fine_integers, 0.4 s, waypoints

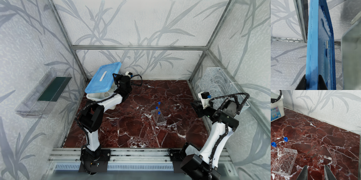R 241 -334 299, 83 39 -41, 45 -89 8, 25. L 489 199 302, 78 63 0, 3 -3 -100, 16. Camera -144 33 884, 64 0 -77, 0 -100 0
24138,-33358,29855,-24051,-6392,-15847,2507,48881,19856,30234,-14723,6631,-7334,1605

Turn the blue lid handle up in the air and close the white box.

23689,-32723,29381,-23707,-5698,-15211,2566,48893,20907,29386,-14620,6692,-6674,0
